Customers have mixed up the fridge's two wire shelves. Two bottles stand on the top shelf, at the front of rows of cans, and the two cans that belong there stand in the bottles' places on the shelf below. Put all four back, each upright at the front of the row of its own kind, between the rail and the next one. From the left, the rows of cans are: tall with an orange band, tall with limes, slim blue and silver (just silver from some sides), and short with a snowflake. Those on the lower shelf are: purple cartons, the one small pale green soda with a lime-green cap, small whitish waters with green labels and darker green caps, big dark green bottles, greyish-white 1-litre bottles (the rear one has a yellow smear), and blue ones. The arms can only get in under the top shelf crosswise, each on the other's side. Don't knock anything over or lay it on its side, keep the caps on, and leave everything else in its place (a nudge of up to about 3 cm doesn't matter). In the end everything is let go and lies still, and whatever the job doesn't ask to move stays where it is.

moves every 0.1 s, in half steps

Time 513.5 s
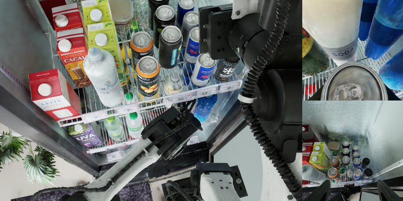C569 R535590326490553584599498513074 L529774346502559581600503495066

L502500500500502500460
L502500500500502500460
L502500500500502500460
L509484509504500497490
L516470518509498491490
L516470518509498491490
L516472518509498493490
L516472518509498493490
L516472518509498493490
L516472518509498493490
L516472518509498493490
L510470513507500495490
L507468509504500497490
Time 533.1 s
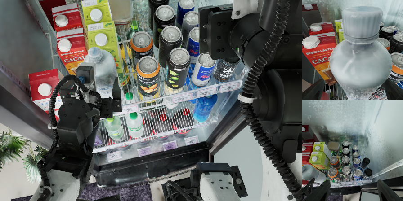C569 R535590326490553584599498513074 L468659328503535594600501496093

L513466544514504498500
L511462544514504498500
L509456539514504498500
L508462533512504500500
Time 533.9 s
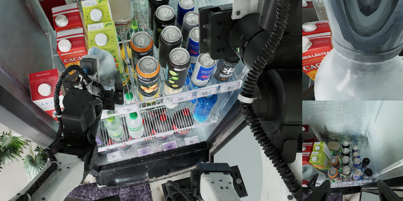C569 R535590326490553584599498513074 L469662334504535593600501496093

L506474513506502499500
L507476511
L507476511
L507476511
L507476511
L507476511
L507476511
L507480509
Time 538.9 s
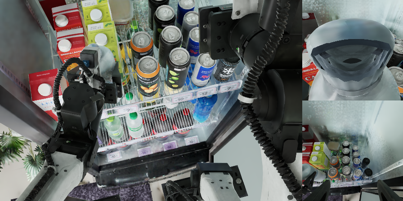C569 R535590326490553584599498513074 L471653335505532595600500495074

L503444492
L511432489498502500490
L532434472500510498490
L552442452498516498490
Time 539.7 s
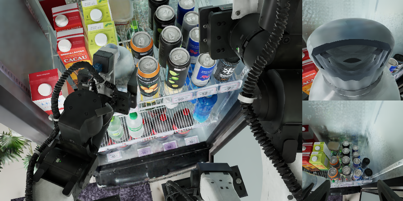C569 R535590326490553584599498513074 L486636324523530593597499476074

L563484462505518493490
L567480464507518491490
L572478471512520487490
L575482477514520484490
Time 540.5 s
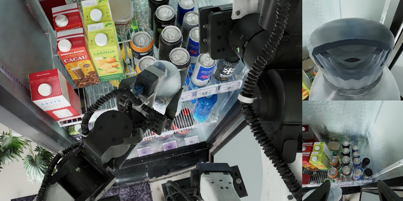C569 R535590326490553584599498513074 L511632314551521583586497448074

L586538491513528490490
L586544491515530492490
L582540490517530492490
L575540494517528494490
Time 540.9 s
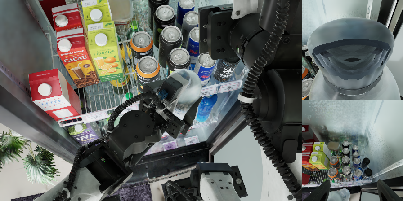C569 R535590326490553584599498513074 L523642314561522576578498438074

L571540495517526492490
L555526493517520490490
L557530493517520490490
L561532494515522490490
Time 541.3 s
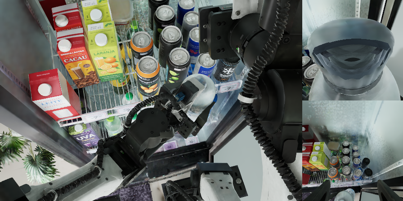C569 R535590326490553584599498513074 L532650315568522570572500431074

L547520494516518488490
L549528492513518490490
L553524495513518490490
L549510494516516486490
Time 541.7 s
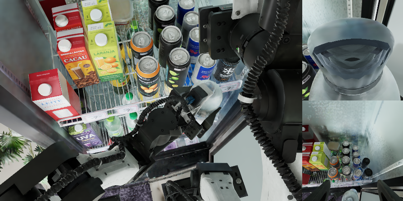C569 R535590326490553584599498513074 L538661316571525565568500426074

L553518495516518488490
L555522495516520488490
L553514497516518488490
L553524493514518488490
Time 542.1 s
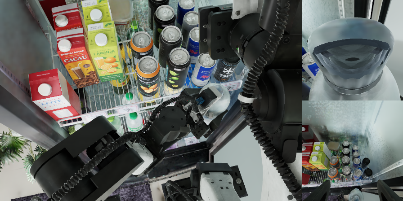C569 R535590326490553584599498513074 L545669318575525561563501422074

L552532488511518489490
L552536488511518489490
L548548486509516493490
L544554485507516495490
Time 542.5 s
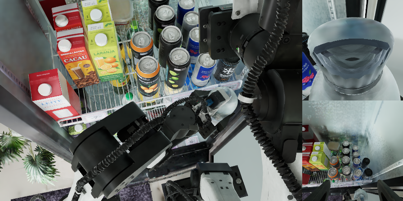C569 R535590326490553584599498513074 L552679319578526557558501419074

L546558486507516495490
L534532484509512491490
L530530484511510491490
L530530486511508491490
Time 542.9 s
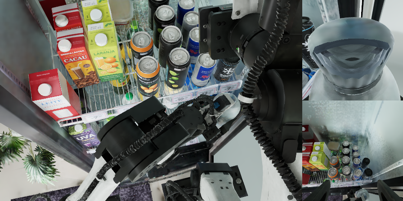C569 R535590326490553584599498513074 L557691320579532553556500417074

L537544493511508491490
L527528491509506489490
L515538494507500491490
L508546499505492493490
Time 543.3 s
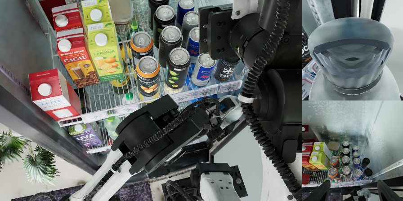C569 R535590326490553584599498513074 L562700322579534551555500416074

L509558507505486495490
L501570510503478494490
L490574515499472494490
L482574518497466492490
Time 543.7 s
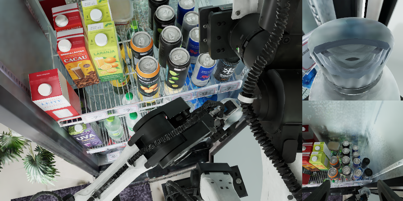C569 R535590326490553584599498513074 L564713325573538556560501420074

L471564519499464492490
L466550516501466492490
L464538512503470492490
L467528508503472492490
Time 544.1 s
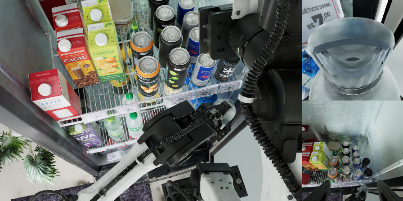C569 R535590326490553584599498513074 L561723328564542564570501429074

L467522502505476493490
L470520494505480493490
L471522490503484494490
L470524486503486494490
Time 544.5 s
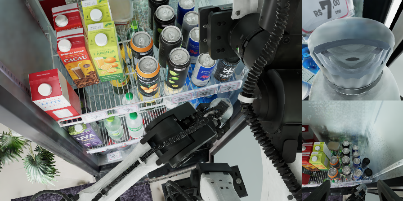C569 R535590326490553584599498513074 L560725330560542568575502434074

L470520486503488494490
L478520485502492496490
L484518484502498496490
L488516484
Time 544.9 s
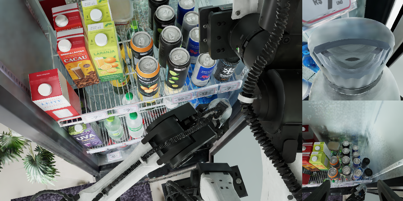C569 R535590326490553584599498513074 L560726330559542569576502434074

L486516482
L482518480
L479520477
L477522477
L477522477
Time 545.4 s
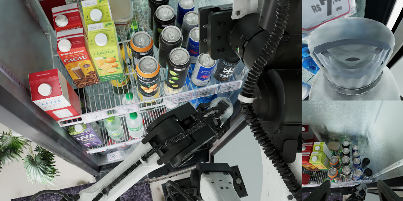C569 R535590326490553584599498513074 L561726331559541569576502434074

L479522477
L479518477
L482508482
L489492493505498495490
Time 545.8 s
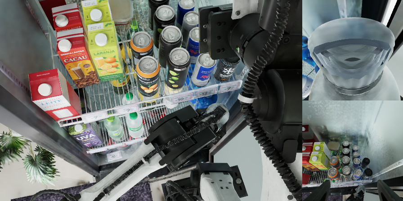C569 R535590326490553584599498513074 L558732327558546567575503434074

L498476504507498491490
L504464513510498487490
L506462513510498485490
L508462513510498485490
L491470525510484485490
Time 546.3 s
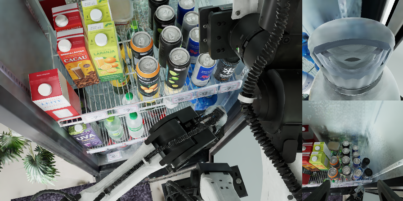C569 R535590326490553584599498513074 L557733326557547567575503434074

L475478539510470483490
L456490547512456485490
L441500551516448488490
L434508546517444494490
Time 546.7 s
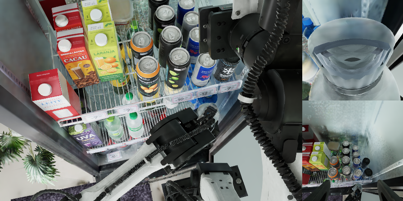C569 R535590326490553584599498513074 L549736329544547577586505449074

L432508544520444499490
L434498544524446499490
L438492544526446499490
L439490549525448495490
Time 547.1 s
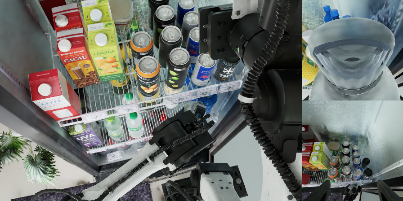C569 R535590326490553584599498513074 L539741334522543587595512470074

L439490553523450493490
L445494553522454489490
L449500552518458488490
L447506556516460486490
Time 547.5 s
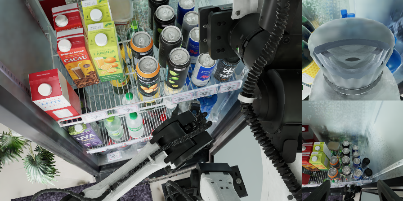C569 R535590326490553584599498513074 L535741339510536593599509486074

L447512556512462485490
L449516554510466483490
L453518550510470483490
L461534537507476489490
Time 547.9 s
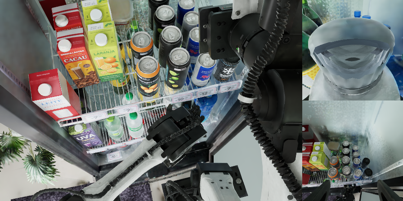C569 R535590326490553584599498513074 L530744346501532595600501499074

L470548526505482495490
L476558513502486498490
L479562505499490504490
L477570491492496513490
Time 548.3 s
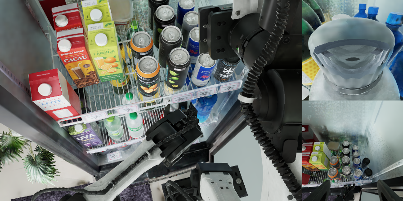C569 R535590326490553584599498513074 L528753348499531595600498501074

L476572481486500518490
L479570477481504524490
L483566478481504524490
L483566478481504524490
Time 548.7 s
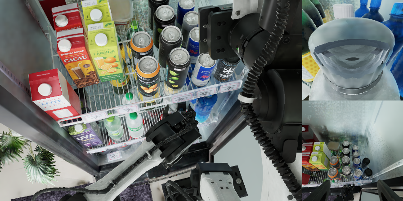C569 R535590326490553584599498513074 L528755347499532595600500502074

L480566479481504522490
L478566479481504522490
L478566479481504522490
L481566477481504522490
L480566479481504522490
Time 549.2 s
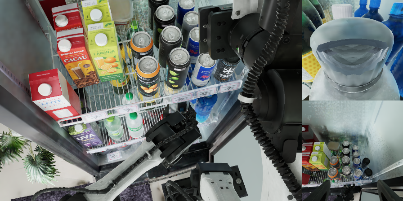C569 R535590326490553584599498513074 L528755347499531595600500502074

L479564477481504522490
L477564475479504522490
L477564473479504520490
L477562473479504520490
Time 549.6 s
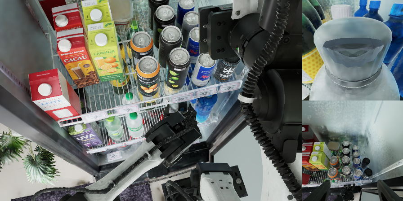C569 R535590326490553584599498513074 L528755348498530595600500502074

L490532487486504512490
L504504499494502503490
L504504499493502505521
L504506497493504505521
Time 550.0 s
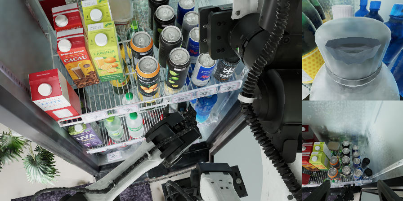C569 R535590326490553584599498513074 L528755348499530595600499501084

L504506499493502505518
L500506498493502507500
L498508498493500507500
L496508498493500507500
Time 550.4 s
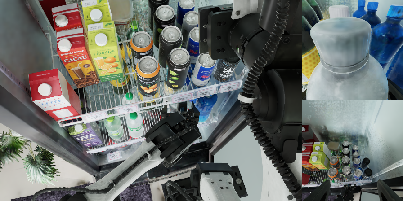C569 R535590326490553584599498513074 L529755348500530595600498500093

L498508498493500507500
L496508498493500507500
L498508498493500507500
L500504500495500505500
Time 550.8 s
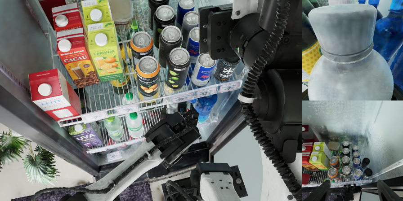C569 R535590326490553584599498513074 L528757347500533595600501500093

L504496502
L505490505
L507488507
L507488507
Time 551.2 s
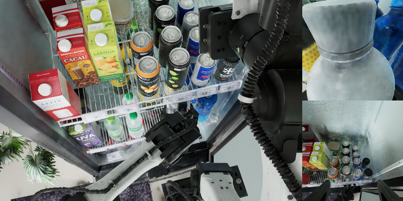C569 R535590326490553584599498513074 L528757347499534594600502500093

L505492505
L502496502
hold
hold
L512478485502508496500
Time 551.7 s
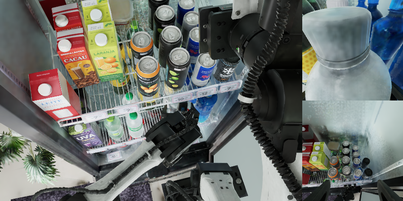C569 R535590326490553584599498513074 L528756347499533594600502500093

L522458469505518493500
L520452452501524496500
L523452444498530498500
L514460439491534505500
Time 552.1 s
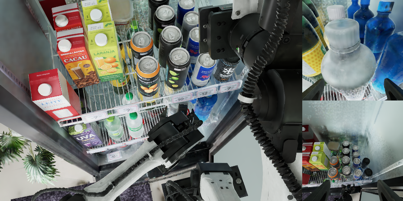C569 R535590326490553584599498513074 L528753341507537593600503492093

L506470438484536512500
L494474439482536518500
L492474438481538520500
L483472441481538520500
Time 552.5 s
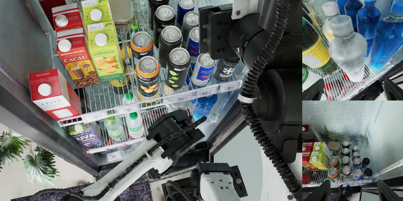C569 R535590326490553584599498513074 L525748329518551584596510473093

L477472443481538520500
L489480462488530513500
L485478472493524509500
L485480476495520507500
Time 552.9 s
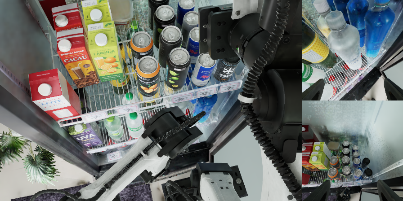C569 R535590326490553584599498513074 L522745322525560576590514459093

L479476471495518509500
L486478480497514506500
L484472482497512506500
L475466477495510509500
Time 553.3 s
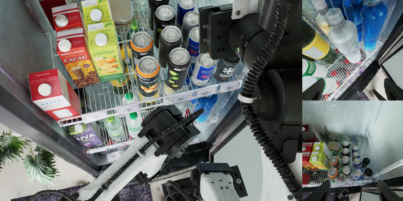C569 R535590326490553584599498513074 L519742318527564571587515453093

L476472483497506508500
L484486496501500504500
L490504501
L490508499
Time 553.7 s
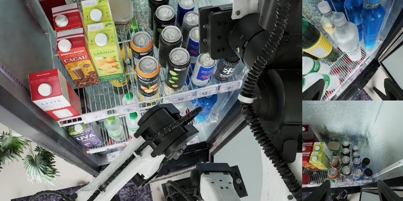C569 R535590326490553584599498513074 L517738316527565571586516452093

L490508499
L490508499
L490508499
L490508499
L490508499
L490508499
L490508499
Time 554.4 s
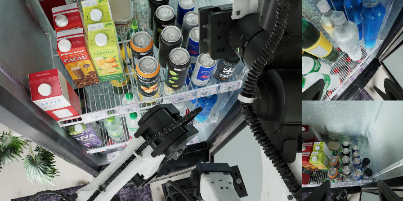C569 R535590326490553584599498513074 L517739316527566571586517452093

L494504501
L498500504
L501496504
L502498502
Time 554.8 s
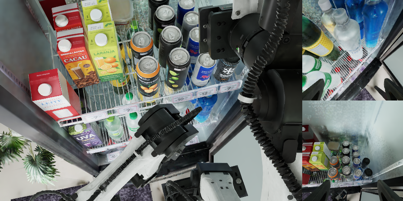C569 R535590326490553584599498513074 L516739316526566571586518452093

hold
hold
hold
hold
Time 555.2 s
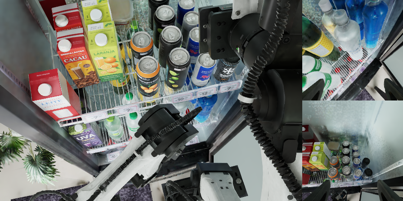C569 R535590326490553584599498513074 L516739316526565571586518453093

hold
hold
hold
hold
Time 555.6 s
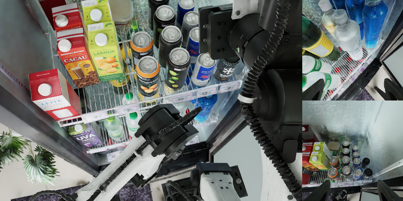C569 R535590326490553584599498513074 L516739316526565571586518453093

hold
hold
hold
hold
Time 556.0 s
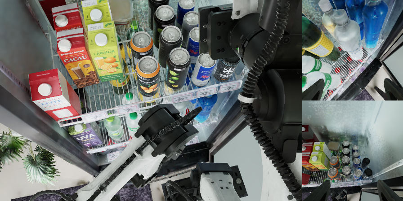C569 R535590326490553584599498513074 L516739316526565571586518453093

hold
hold
hold
hold
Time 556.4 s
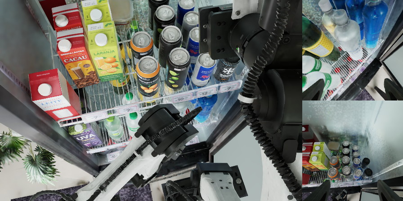C569 R535590326490553584599498513074 L516739316526565571586518453093

done
